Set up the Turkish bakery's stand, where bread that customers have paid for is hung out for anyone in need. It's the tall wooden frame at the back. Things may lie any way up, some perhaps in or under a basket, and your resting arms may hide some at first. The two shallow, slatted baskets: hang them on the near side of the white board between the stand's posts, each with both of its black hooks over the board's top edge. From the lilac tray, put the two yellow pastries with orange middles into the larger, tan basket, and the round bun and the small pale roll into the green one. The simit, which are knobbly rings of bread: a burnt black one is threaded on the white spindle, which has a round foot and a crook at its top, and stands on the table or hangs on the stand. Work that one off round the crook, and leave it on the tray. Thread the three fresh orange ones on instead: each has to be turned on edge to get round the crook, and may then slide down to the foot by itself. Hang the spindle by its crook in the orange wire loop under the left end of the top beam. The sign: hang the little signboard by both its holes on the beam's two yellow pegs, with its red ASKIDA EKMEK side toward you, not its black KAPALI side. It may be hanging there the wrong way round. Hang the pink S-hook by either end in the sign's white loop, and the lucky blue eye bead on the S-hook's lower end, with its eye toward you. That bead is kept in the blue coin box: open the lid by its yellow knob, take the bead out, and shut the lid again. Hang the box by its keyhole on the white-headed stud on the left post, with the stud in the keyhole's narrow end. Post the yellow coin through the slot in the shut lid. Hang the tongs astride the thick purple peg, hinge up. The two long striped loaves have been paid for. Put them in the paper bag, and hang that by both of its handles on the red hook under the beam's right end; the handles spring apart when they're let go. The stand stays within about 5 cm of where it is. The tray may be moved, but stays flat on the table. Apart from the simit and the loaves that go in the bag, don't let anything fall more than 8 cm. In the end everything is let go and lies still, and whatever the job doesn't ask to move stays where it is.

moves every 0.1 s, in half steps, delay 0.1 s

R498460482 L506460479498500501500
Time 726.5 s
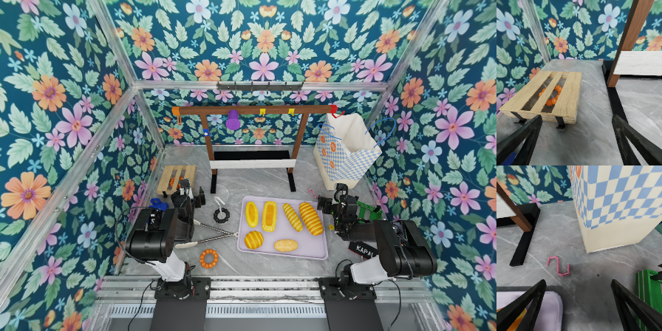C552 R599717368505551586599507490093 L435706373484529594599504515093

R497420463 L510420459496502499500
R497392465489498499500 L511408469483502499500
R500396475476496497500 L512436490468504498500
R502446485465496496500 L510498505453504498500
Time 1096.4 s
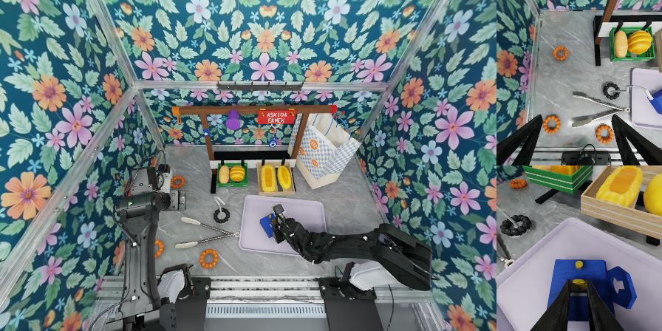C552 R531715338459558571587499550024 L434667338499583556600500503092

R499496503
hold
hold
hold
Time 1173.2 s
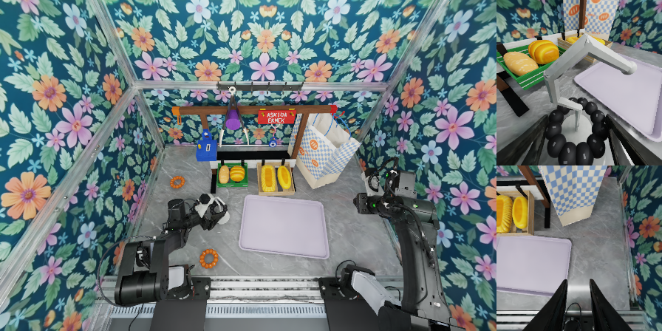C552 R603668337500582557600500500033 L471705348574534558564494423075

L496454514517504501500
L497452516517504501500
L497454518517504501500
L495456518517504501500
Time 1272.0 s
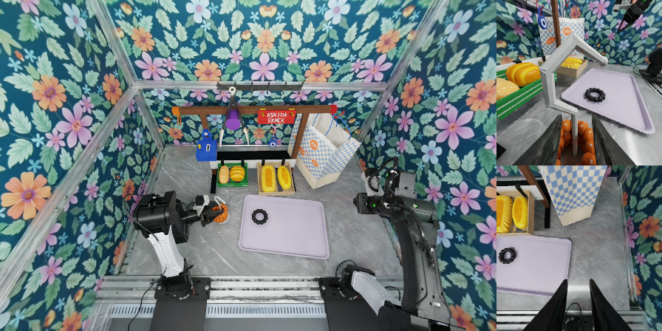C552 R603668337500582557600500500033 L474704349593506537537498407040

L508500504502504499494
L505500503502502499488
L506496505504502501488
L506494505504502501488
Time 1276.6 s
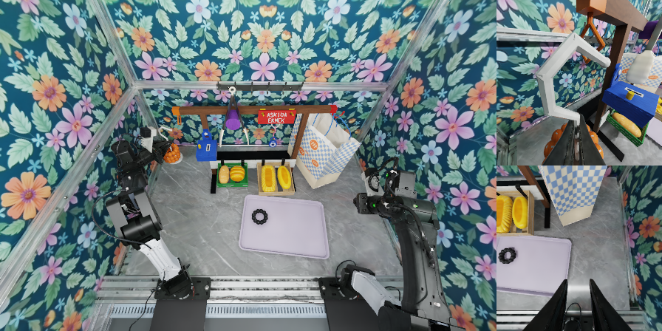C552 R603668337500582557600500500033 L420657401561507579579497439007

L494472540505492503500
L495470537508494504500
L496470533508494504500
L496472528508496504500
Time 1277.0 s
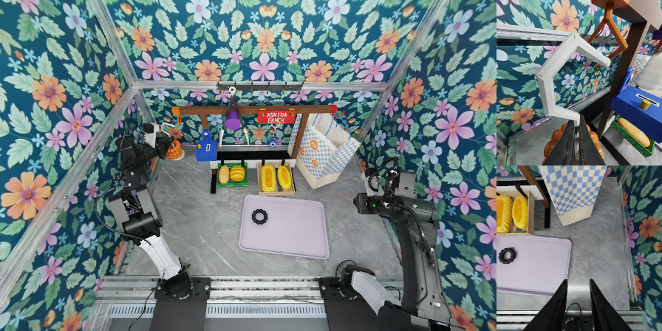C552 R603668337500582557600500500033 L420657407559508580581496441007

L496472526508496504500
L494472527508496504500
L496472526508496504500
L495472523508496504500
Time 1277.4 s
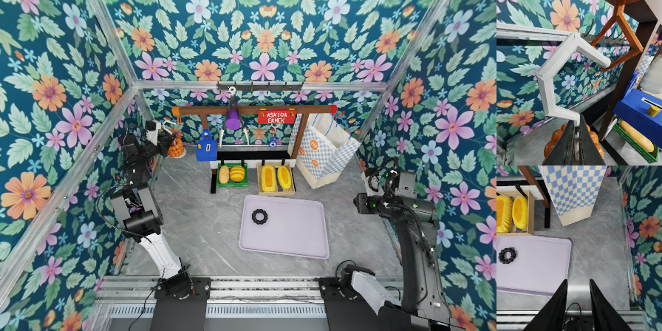C552 R603668337500582557600500500033 L421657410559508580580496441007

L493472517508496504500
L491472511509496503500
L490472509510496505500
L490472509510496505500
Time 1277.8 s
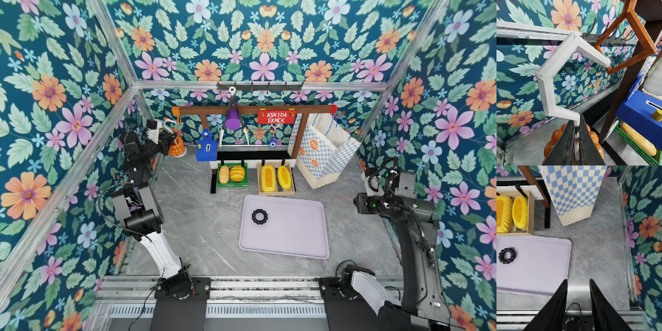C552 R603668337500582557600500500033 L422657411559508580581495441007

L492472509510496505500
L494474506509498503500
L495480504508498504500
L496488501505500503500
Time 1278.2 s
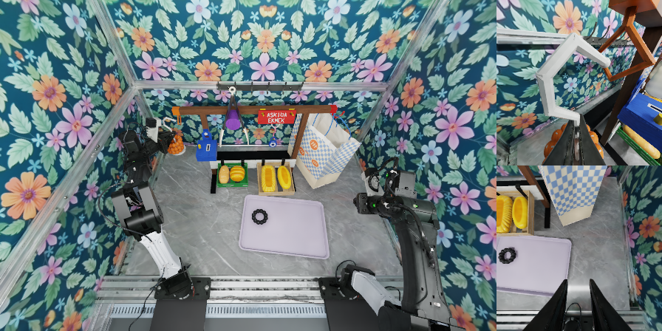C552 R603668337500582557600500500033 L421655412558507581581497442007

L498492501
hold
hold
hold
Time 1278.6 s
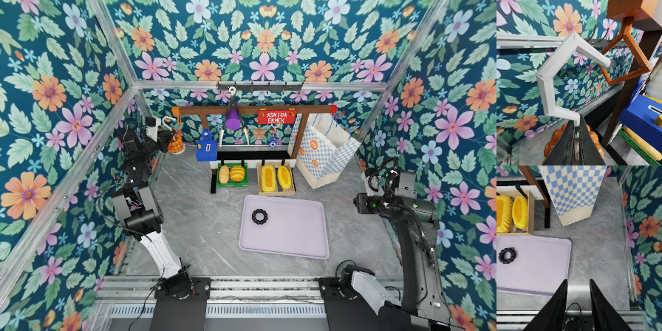C552 R603668337500582557600500500033 L421653412558507581581498442007

hold
L507500502503498501500
L514498504
L520500504
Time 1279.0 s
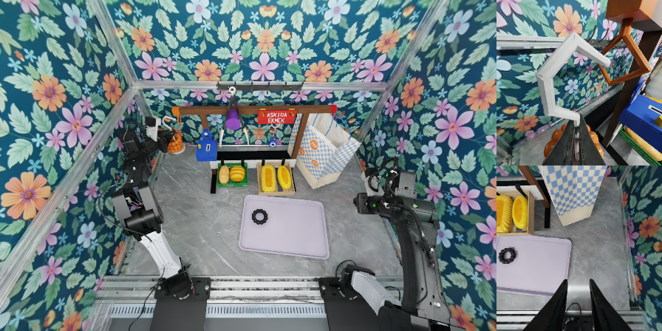C552 R603668337500582557600500500033 L421653412558506581582499442007

L528502502
L529504499500496500500
L526506496
L521504493
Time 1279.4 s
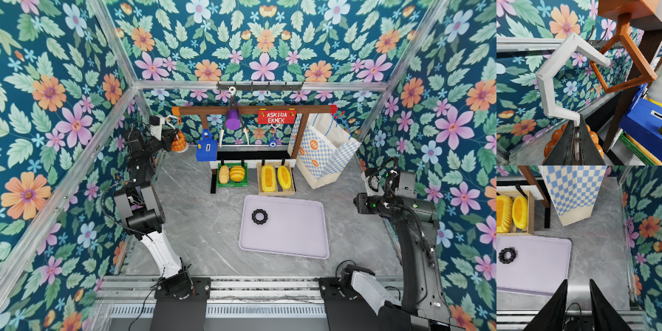C552 R603668337500582557600500500033 L425653414558506582582500442007

L520496490500498500500
L519490488
L522490485500500500500
L524490482
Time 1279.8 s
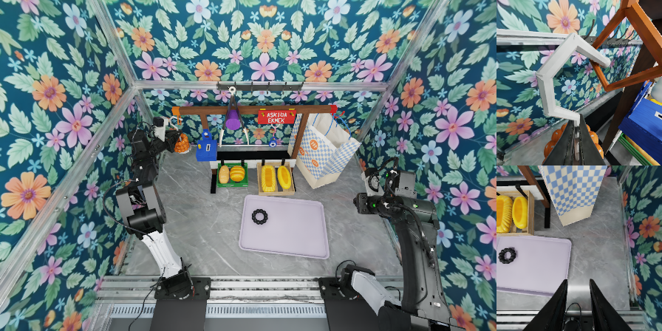C552 R603668337500582557600500500033 L427656415557507582582499443007

L519486481
L513484481
L509480482
L507480483
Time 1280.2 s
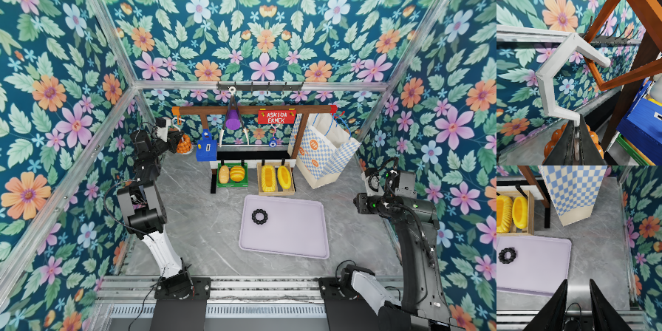C552 R603668337500582557600500500033 L429657415558507581582498442007

L508480485
L505486490
L503498497
L500508500
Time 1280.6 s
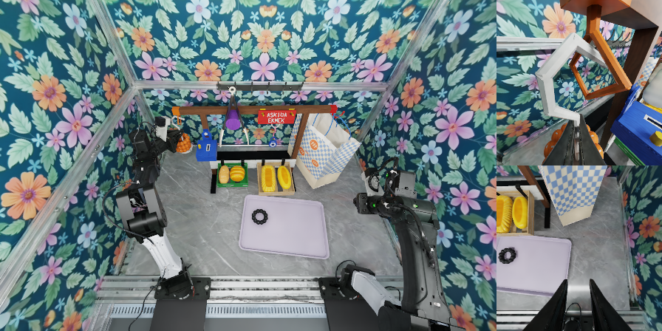C552 R603668337500582557600500500033 L430653412557506582582500443007

L501512502
L499510503
L499508503
L499508503
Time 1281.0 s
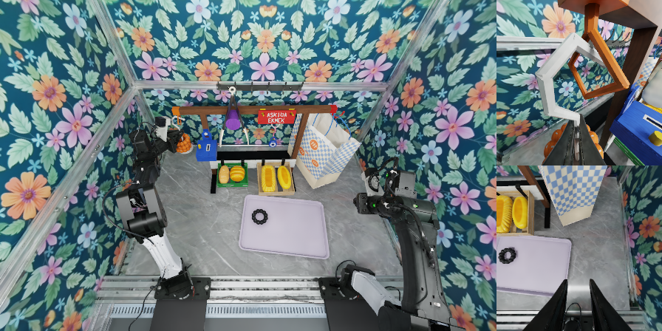C552 R603668337500582557600500500033 L430653412557506582582500443007

L499506503
L499506503
L499506503
L499504503
L499504503
L507512502
L514520504
L513520502
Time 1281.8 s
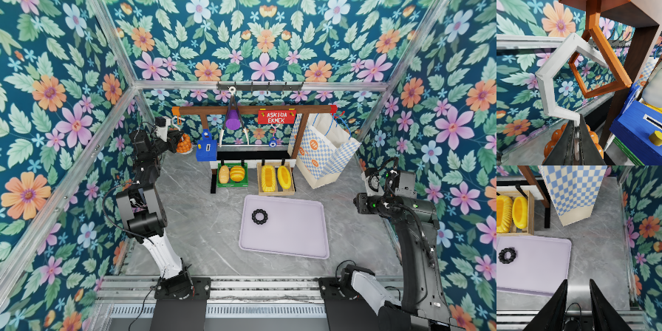C552 R603668337500582557600500500033 L430654412557507582582499443007

L511520503
L507514502
L503512503507500502500
L503512503507502502500
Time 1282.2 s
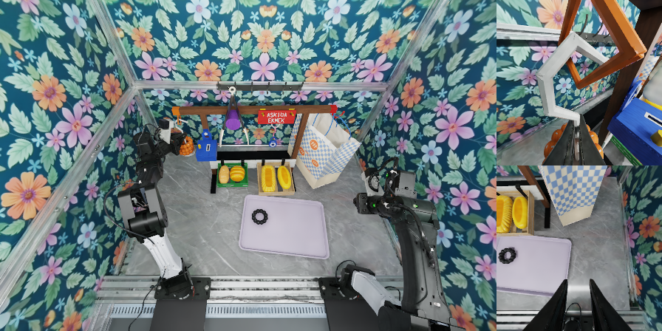C552 R603668337500582557600500500033 L433657412557508582582497443007

L501510504507502502500
L501512504
L501518504
L501520504
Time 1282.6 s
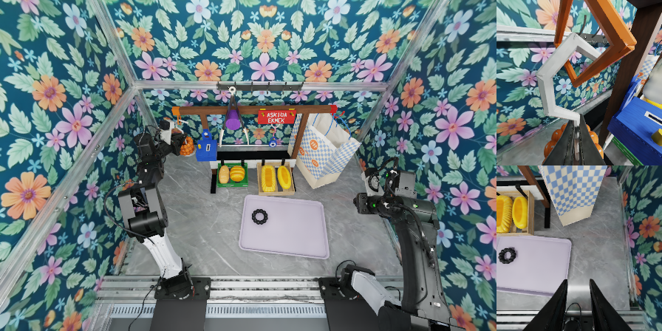C552 R603668337500582557600500500033 L433657412557507582582499443007

L499520504
L499520504
L501520504
L501518504
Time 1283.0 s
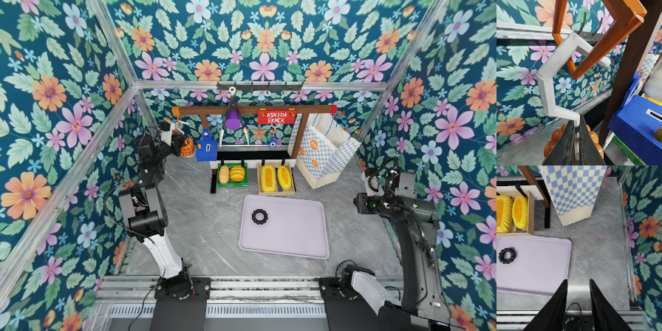C552 R603668337500582557600500500033 L433659412557507582582499443007

L501514504
L499510504
L499510504
L501510504
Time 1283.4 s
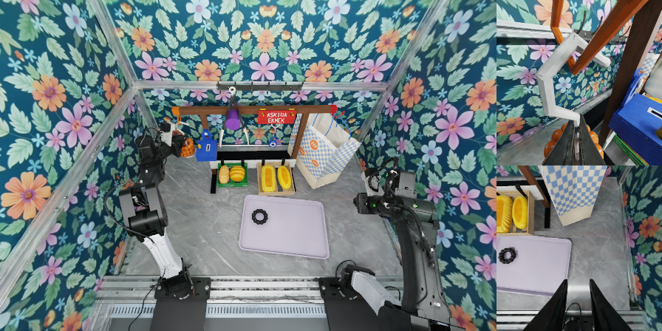C552 R603668337500582557600500500033 L433660412557506582582499442007

L501508502
hold
hold
hold
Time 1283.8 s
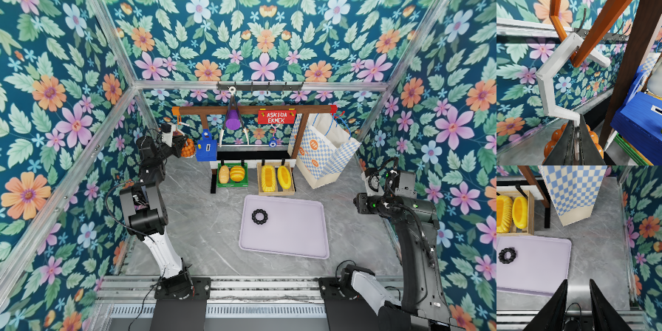C552 R603668337500582557600500500033 L433661413558506582582500442007

L500500500497500499524
L500500500497500499524
L500502500497500499516
L500504500
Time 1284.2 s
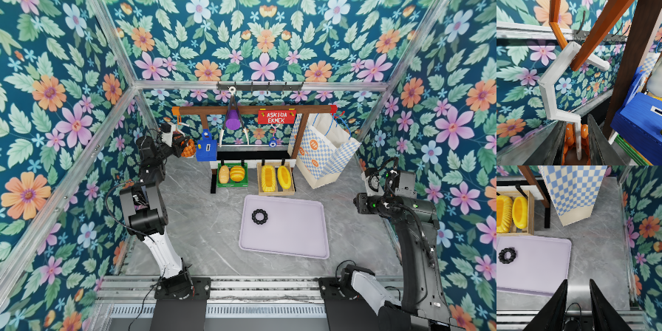C552 R603668337500582557600500500033 L433660413558505582582501442029

L500504500
L500504500
L486502477497502499500
L475498453498504501500
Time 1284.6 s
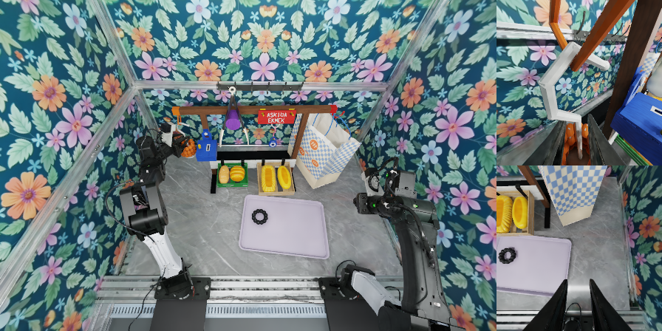C552 R603668337500582557600500500033 L433660413558505582582501442029

L465490429504504501500
L456470413512500505500
L469454422519502507500
L503454422521498506500
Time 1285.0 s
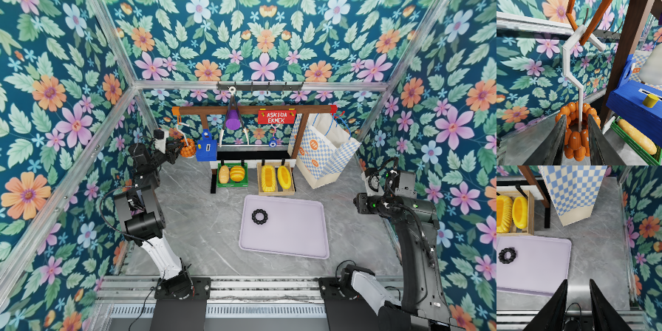C552 R603668337500582557600500500033 L426663404556506583583498444029

L529464418518496503500
L536476422514494498500
L537476425511494496500
L539482429509494495500
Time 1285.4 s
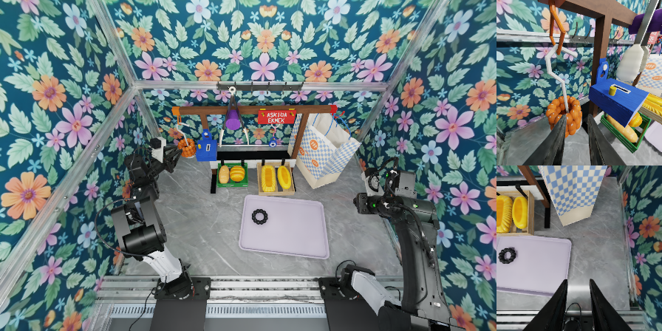C552 R603668337500582557600500500033 L429660392555502583583501445029

L544494425504494492500
L543490424508492493530
L541484422513490494530
L536480428513490494517
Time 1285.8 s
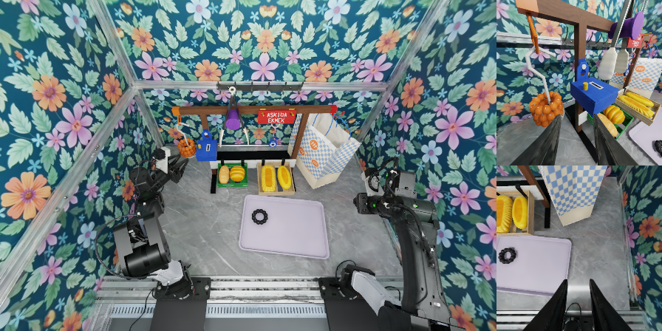C552 R603668337500582557600500500033 L437661379554499584584498446051

L534478428515488495500
L536480428515488495500
L535486430513488494500
L533486431513488494500
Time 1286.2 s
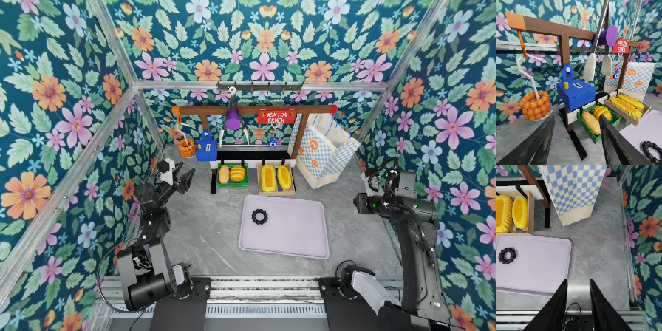C552 R603668337500582557600500500033 L444659367551493586586499449059

L529488432512488492500
L526492437510488493500
L514498458504488492500
L509504470500488492500
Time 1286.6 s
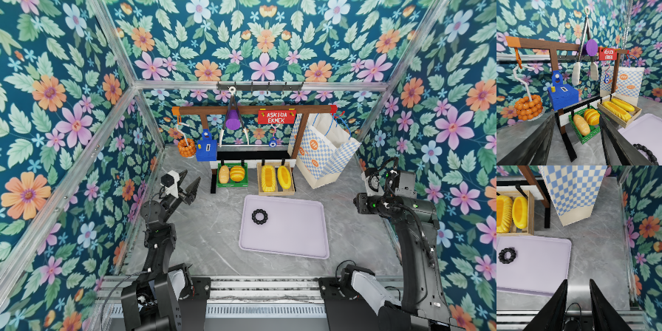C552 R603668337500582557600500500033 L451655355549484586587503451059

L504514478495488491500
L505520477493490492500
L502518480496490493500
L500518485494490494500
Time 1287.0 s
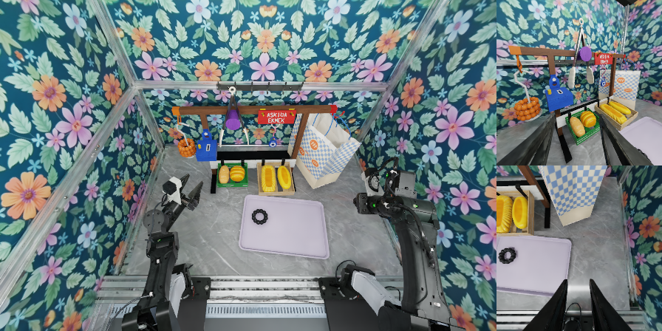C552 R603668337500582557600500500033 L454654349546480586588503453059

L499522490494492494500
L498520492494492495500
L498520492494492495500
L500518492494492495500
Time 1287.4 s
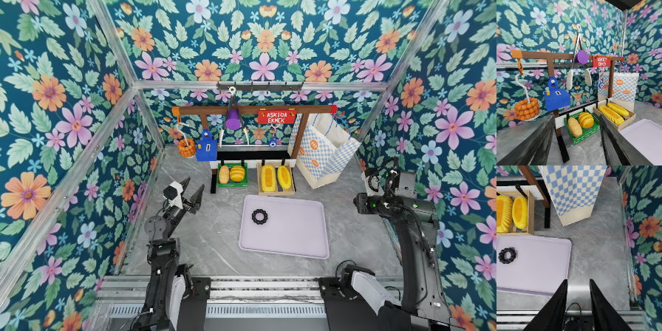C552 R603668337500582557600500500033 L456653346545478587589502454059

L498516492494492495500
L495518497493492498500
L491520505493494498500
L492520507493494498500
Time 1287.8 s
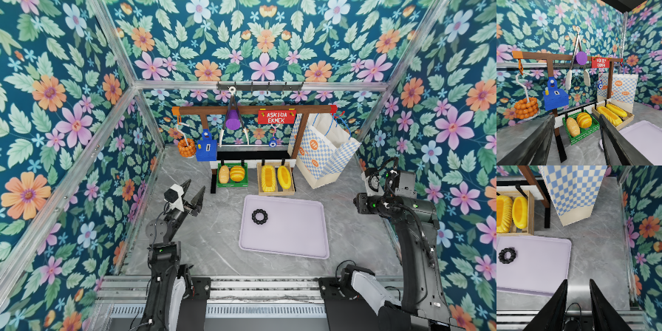C552 R603668337500582557600500500033 L457653344544477587589501455059

L492518507494494500500
L494518506496496499500
L495514504
L497508503
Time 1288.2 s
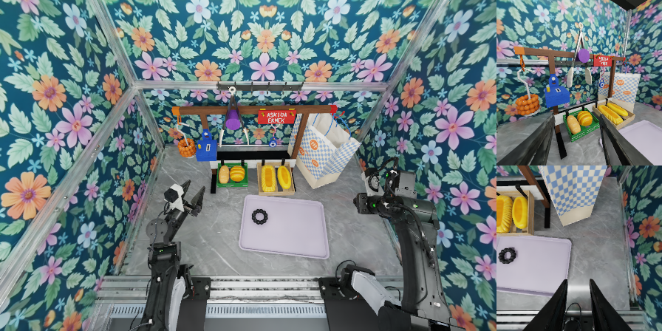C552 R603668337500582557600500500033 L456655344542479588590499457059

hold
hold
L499496498
L501494497
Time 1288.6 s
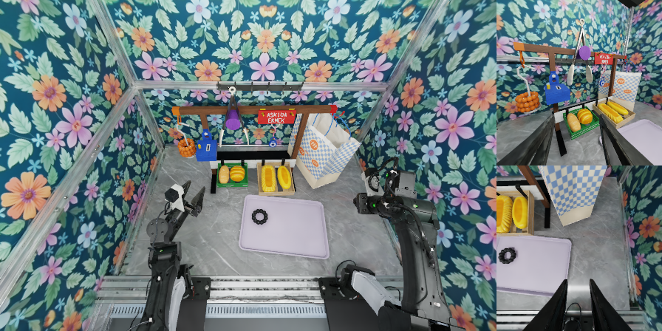C552 R603668337500582557600500500033 L456656345542480589590498457059

L501494497
L501494497
L501496497
L501496497
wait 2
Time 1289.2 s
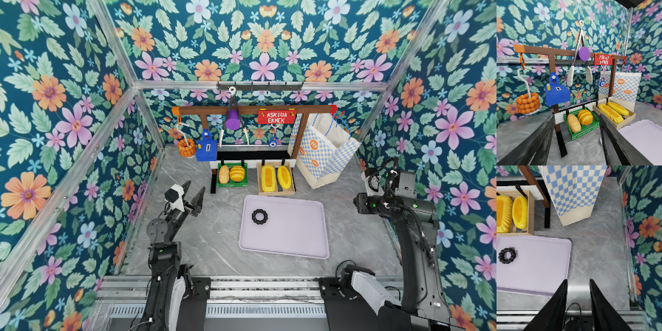C552 R603668337500582557600500500033 L456655345542479588590499457059

hold
hold
hold
hold
